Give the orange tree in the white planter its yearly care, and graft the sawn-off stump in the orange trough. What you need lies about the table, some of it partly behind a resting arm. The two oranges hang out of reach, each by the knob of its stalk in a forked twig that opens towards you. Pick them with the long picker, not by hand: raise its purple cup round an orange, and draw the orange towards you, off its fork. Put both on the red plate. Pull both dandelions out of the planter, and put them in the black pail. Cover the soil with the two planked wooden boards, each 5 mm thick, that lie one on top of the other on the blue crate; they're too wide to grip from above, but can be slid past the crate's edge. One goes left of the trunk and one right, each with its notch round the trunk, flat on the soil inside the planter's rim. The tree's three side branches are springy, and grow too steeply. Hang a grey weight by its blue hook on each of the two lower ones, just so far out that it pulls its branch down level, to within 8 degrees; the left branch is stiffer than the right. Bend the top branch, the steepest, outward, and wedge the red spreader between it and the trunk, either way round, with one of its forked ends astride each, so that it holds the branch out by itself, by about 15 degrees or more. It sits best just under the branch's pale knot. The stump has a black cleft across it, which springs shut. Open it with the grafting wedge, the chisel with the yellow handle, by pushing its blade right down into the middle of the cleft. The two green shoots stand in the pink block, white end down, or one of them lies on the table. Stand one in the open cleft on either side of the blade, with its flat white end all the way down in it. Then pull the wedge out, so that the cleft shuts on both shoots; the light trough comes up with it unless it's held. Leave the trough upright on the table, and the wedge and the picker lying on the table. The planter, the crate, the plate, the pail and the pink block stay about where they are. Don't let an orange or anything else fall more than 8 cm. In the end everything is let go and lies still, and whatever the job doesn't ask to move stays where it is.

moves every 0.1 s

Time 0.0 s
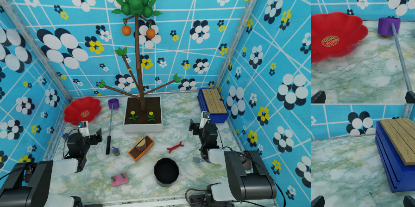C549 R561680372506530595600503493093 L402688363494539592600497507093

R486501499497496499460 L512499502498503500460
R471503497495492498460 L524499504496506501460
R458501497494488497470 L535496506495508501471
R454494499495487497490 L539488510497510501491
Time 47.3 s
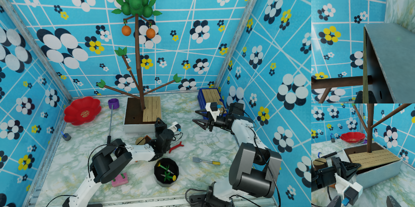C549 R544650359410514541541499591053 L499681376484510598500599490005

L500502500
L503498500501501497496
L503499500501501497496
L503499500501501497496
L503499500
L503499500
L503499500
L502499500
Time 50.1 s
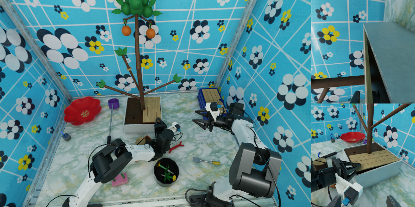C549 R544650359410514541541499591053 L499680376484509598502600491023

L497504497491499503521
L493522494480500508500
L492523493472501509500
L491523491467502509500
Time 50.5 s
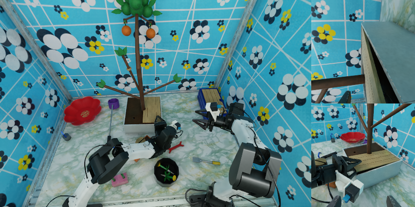C549 R544650359410514541541499591053 L499680376484519597503598481033

L491522490464502509500
L490520488462502508500
L489519486461502507500
L486517484462501506500
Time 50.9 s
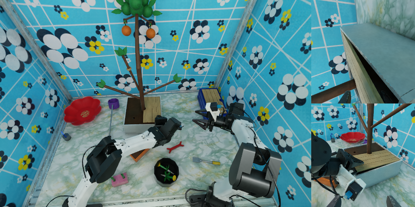C549 R544650359410514541541499591053 L500681376486547587499588453033

L487515487465499504500
L487515490466497503500
L488512486471497502500
L487508480475497503500
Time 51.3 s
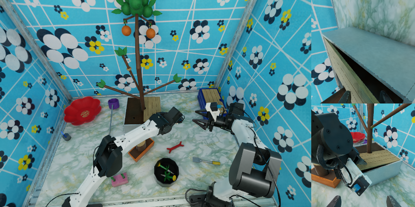C549 R544650359410514541541499591053 L501682377487568572500573432033

L489503476481498502500
L496497479487498500500
L497496479492498500500
L498495478496498501500
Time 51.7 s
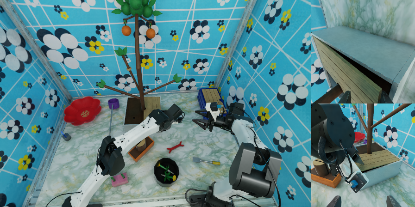C549 R544650359410514541541499591053 L500681374488575565503566425033

L497498480499499501500
L498498480
L494500484500500500528
L493507485498501501528
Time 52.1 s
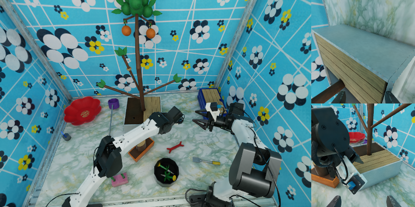C549 R544650359410514541541499591053 L500681373488572568505569428053

L490519484495501503516
L488531484492501506500
L491523487493501505500
L494516490494501503500
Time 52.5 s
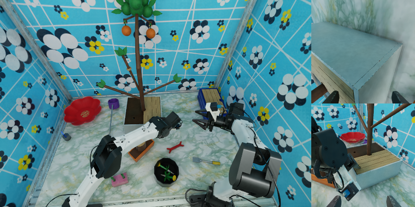C549 R544650359410514541541499591053 L497690369485576563502564423061

L496510491495501502500
L494512491495500503500
L493514489494500505500
L493513492495500505500
L493513495496500504500
L492512498497500504500
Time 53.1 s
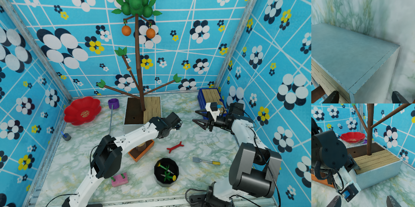C549 R544650359410514541541499591053 L498691369486576563502564423061

L493512500497500504500
L492512500497499504500
L491511501497499504500
L491511503497499504500
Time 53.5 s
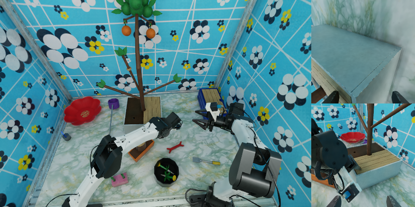C549 R544650359410514541541499591053 L498691370487576564502565424061

L490511503497499504500
L490511503497499504500
L490511502497498504500
L489511500496498505500
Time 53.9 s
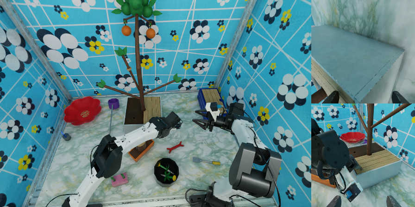C549 R544650359410514541541499591053 L499691371487575565503566425061

L489511499496499505500
L489511499496499505500
L489511498496499505500
L489511498496499505500
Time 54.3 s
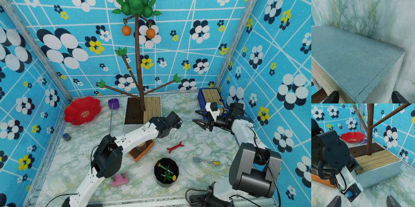C549 R544650359410514541541499591053 L499691371487575565502566425061

L489511498496499504500
L490510498496499504500
R505508501500500493539 L492500493496499504500
R510516502501501486539 L494491489497500504500
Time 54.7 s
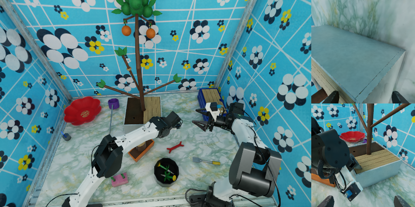C549 R545651360410517541541497591081 L498691371487575564502565424061

R517521507501501482521 L495476488498500503500
R520523508499502480500 L498461487
R521523510499502480500 L502448488501500499500
R514517505498501485500 L506454491503500497500
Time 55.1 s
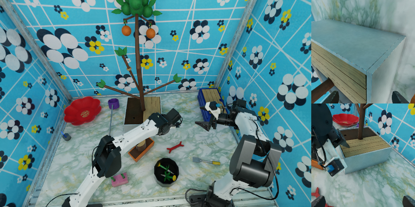C549 R551656364416532544542487590091 L497684369484577562500563422062

R517518507499501483500 L504460493503502490500
R523519512499502479500 L501465494503503483500
R530522516500503474500 L492459491504506475493
R532524517500503472500 L486443494507506467493
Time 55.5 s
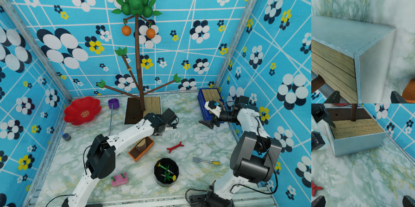C549 R558660369425547547541477588091 L491685365489582556503557418057

R531524515500503472500 L482435495509507462500
R531523516500503473500 L485436497510507461500
R525519512500502479500 L495449497509508468500
R525518514501502479500 L496457494508508470500
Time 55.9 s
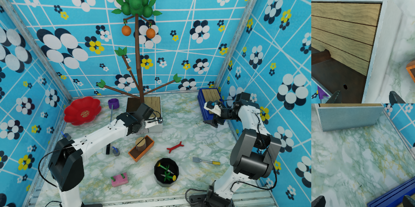C549 R566666373439564548536469588091 L478676364511582556519554418055

R526517516502502478500 L494461492507509471500
R523513516503501480500 L494462490507508475500
R524513518503502479500 L489454492509508474500
R525513519504502477500 L488451492510508472500
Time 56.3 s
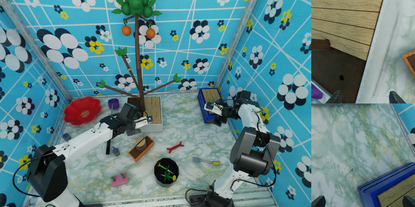C549 R574670376453573550532462587091 L469675361527580553527547416055

R522511517503502480500 L491457490509508475500
R524511519504501479500 L488456491509508475500
R525511522504501477500 L488456489509510473500
R521510520504501480500 L492460488509510477500
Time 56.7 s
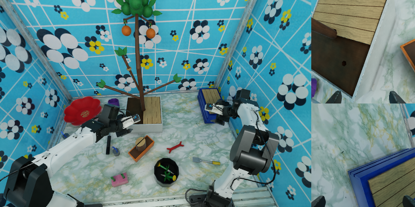C549 R581674380469580551526455586091 L459671359543574552536538415055

R523510521504501478500 L487458488509509476500
R525509522505502477500 L488456486510511475500
R522507521505501479500 L493460485510511477500
R521507521505501480500 L487459486510510477500
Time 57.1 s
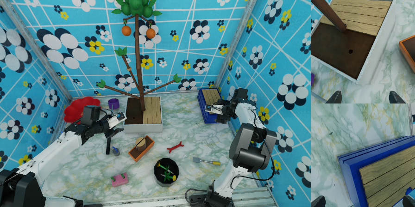C549 R588678384484584553519450585091 L449667357556565551544529415055

R521509521505501479500 L487458484510511476500
R517508519504501482500 L491461484510511479500
R514509516503501484500 L486461484511510479500
R511510513502500487500 L486461482511511478500
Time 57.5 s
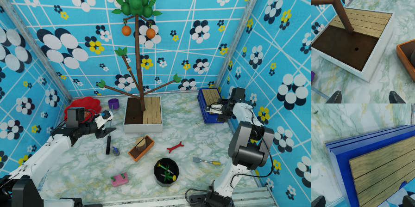C549 R593680388497584554512446584091 L439663356568553550549519415055

R509509511502500489500 L489464482511511480500
R505509508501500492500 L484464483511510480500
R502508506501500493500 L484464481511511479500
R500507505500500495500 L488467482511510482500
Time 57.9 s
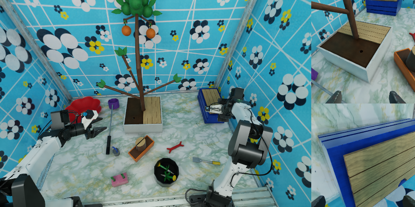C549 R595682389502584554509446583091 L428658354576538552552511415055

R499507504500499496500 L485474482509509483500
R499506503500499497500 L487480483506508484500
R499504503501499497500 L486483484505507485500
R499503504501500497500 L492484486505507489500
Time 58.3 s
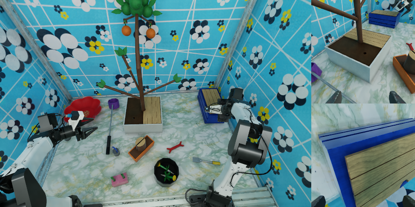C549 R595683389503584554508446584091 L419656352580527553554502416055

R498503503 L498482488506507491500
R498503503 L499479490507507492500
R499503501 L497478492508505493500
L497478493508505494500
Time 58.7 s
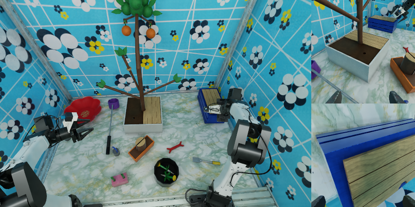C549 R594683390505584554507445583091 L414656351582522553554497416055

L500479493507505495500
L501479495507505496500
L502479496508504497500
L502480497508504497500
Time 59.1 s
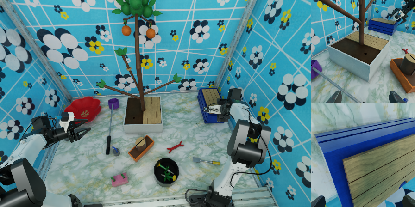C549 R595683390505584555507445583091 L412656351583520553555495416055

L503480497508503497500
L504480497508504498500
L507480496508504498500
L508481496507504498500
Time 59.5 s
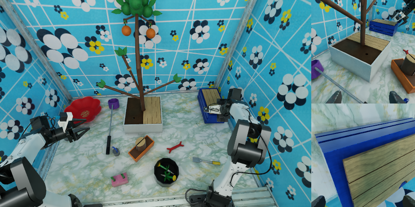C549 R595683390505584555507445583091 L410655352582519553555495417055

L508481496507504498500
L508482496507504499500
L508483496507504499500
L507485497506503500500
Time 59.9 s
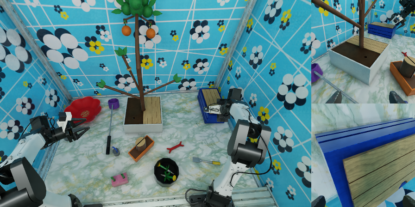C549 R595683390505584555507445583091 L411653351584515552554496416055

L505488498505502501500
L503493499503501501500
L502498501
L501501501
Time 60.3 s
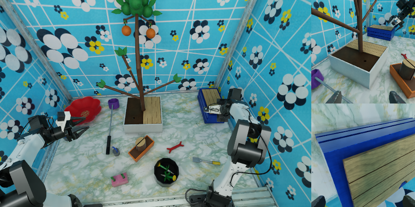C549 R595683390505584555507445583091 L412650351584513552552500415055

L500502501
L500502500
L499502500
L499502500
L500502500
L499502500
L499502500
hold
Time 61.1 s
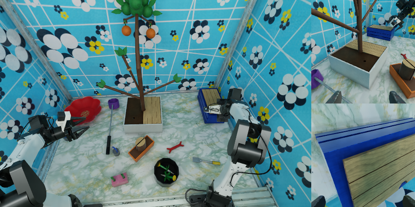C549 R595683390505584555507445583091 L412650351584513552552500415055

hold
hold
hold
L499501501
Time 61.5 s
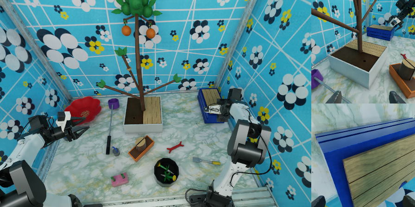C549 R595683390505584555507445583091 L412650351585513552552500415055

hold
L500502501
L500502501
L500502501
R500504504501500500500 L499502501
R501509508502500500500 L499502501
R500519506501500500500 L500502501
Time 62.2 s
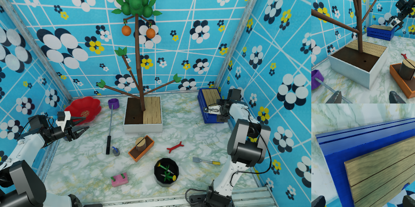C549 R595686390505584554507446584091 L412650351584513552552500415055

R499525504499500501500 L500502500
R497528495495500501500 L500502500
R496529490493500502500 L500503500
R495528487492500502500 L500502500
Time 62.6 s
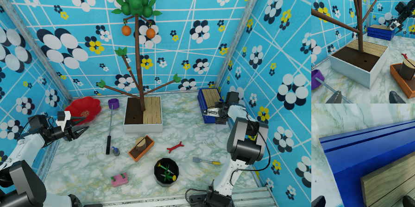C549 R595691390504585552507447585091 L412650351584514552552500415055

R495531485490500502500 L500502500
R495530484490500503500 L500502499
R494530483489500503500
R496530479489500503500
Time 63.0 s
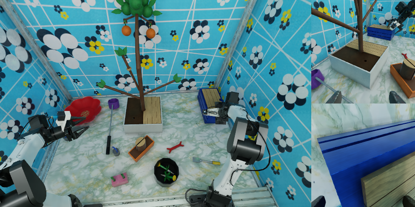C549 R595691391505585553507447584091 L412650351584514552553500415055

R497531474489500503500
R496532467488501503500
R494531461487500503500
R494531453485500504500
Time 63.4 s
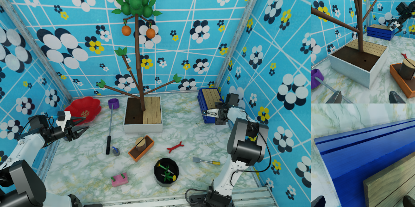C549 R595692391505582557506443582092 L412650351584514552553500415055

R494531446482500504500
R494531441480500504500
R495532439479501504500
R495532438479501504500
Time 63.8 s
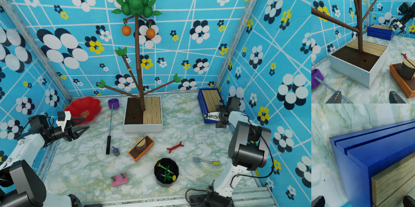C549 R594692385505582557507442581093 L412650351584514552552500415055

R495533436478501504500
R495533438478501504500
R495533441478502504500
R495533445478502504500
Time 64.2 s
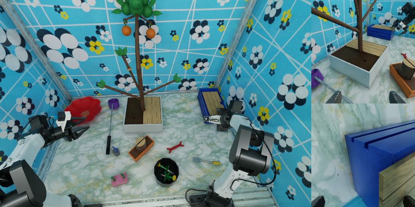C549 R594692379504582557507443582093 L412651351584514552552500415055

R496534448478502504500
R496534451478502504500
R496533453478502504500
R498523466484501503500
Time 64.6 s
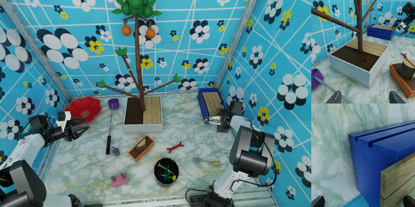C549 R594692378504582557506443582093 L412651351584514552552500415055

R499513478491501501500
R500501489496500500500
R502490499501500499500
R500479501507500499500
R498470502513501499500
R498461510521501497461
R500452522528502496461
R500453526534502495478
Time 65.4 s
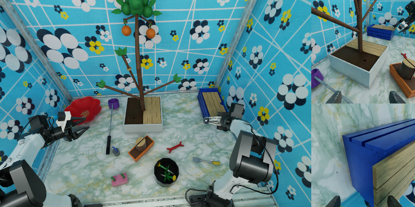C549 R593688378506575566507433574055 L412651351584514552552500415055

R498459522536502495500
R495461516538501495500
R493455518540501494500
R494447520543501493500
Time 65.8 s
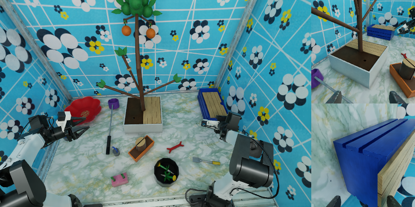C549 R591690378509558581507419558054 L412651351584514552552500415055

R495442520545501493500
R495450517546502493500
R495463513545502494500
R496469511535502495500
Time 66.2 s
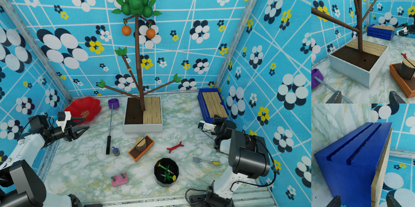C549 R587690379511533594504406533054 L412651351584514552552500415055

R499465510530502496500
R501459510526502496500
R501469507521502497500
R501478504516502497500
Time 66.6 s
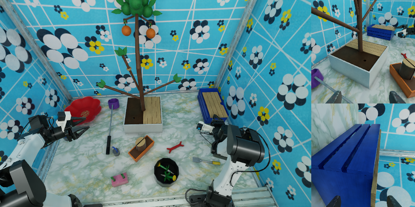C549 R586689381512519597503402519054 L412651351584514552552500415055

R501479504514502498500
R501479504513502498500
R501481504511502498500
R501485503510502498500
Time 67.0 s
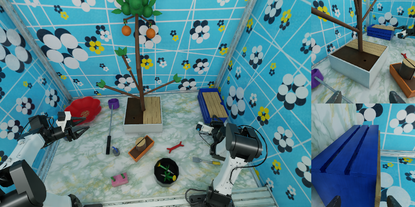C549 R586690381511516598502401516054 L412651351584514552552500415055

R501485503509503499500
R502483503508503499500
R502480503509502498500
R504479503509502498500
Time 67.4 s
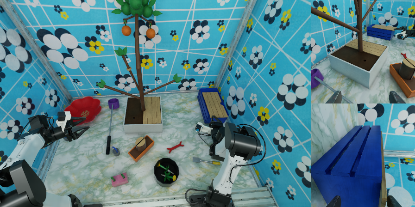C549 R585691381512516598503401516054 L412651351584514552552500415055

R504479503509502498500
R504480503508502498500
R503483502507502499500
R503486502505502499500
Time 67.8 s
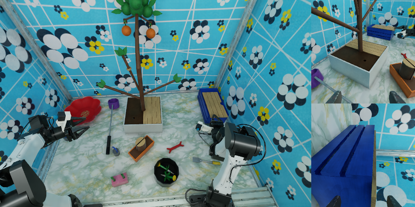C549 R586688381513511599502401511054 L412651351584514552552500415055

R502490502504501499500
R500493502
R500495501
R500497501
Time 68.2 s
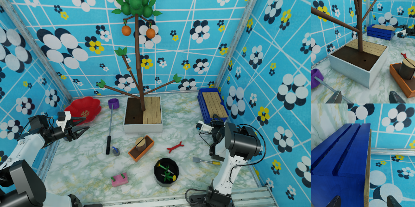C549 R586687382513509599501400509054 L412651351584514552552500415055

R499498501
R499498501
R500498501
R500498501
hold
R500498501
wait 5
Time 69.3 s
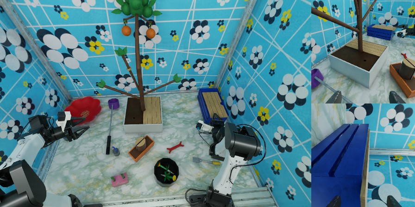C549 R586686382513508599501400508054 L412651351584514552552500415055

hold
hold
hold
R500502501499500500470 L501498498498500500500
R500502502499500500470 L501497496497500500500
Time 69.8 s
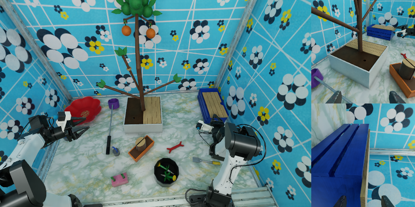C549 R586686382513508599501400508033 L412651350584514552552498415055

R500502503499500500483 L501492494496500501500
R500501503 L499486495496500503500
R500502502 L497480498498500505500
L496480498498500505500
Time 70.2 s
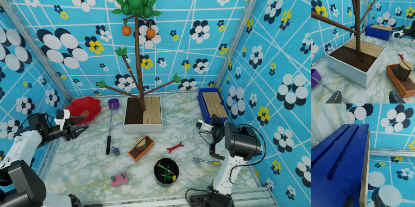C549 R586686383513508599501400508024 L412646350585516550551498414055

R500502500500500500475 L495484498499500505500
R500501500500500500475 L495487499499499504500
R500501500500500500491 L495491499499499504500
R500504499499500501495 L496492499499499503500
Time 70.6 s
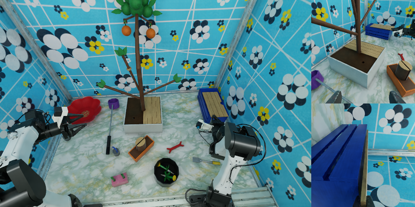C549 R586685383513507599501400507005 L412643350585518550551499414055

R500505499499500501495 L496493500500499503500
R500505499498500501495 L496495500
R499494499501500501495 L496497500
R498483499504499500495 L496497500
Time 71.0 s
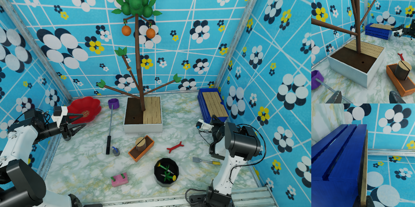C549 R586684383513506599501400506005 L412642350585519550551499414055

R497469497507499500495 L496497501500499503500
R496459496510499500495 L496496501
R496462496510499500495 L497497501
R490462492510500499495 L498499500
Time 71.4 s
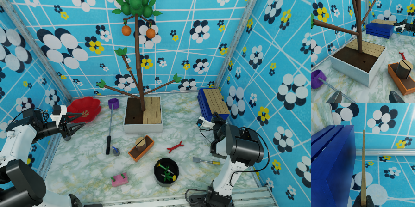C549 R585675383513500599500400500005 L411642350584520550552500414055

R484466487509500499495
R473474479506500500495
R468478476505500500495
R470484475503501500495
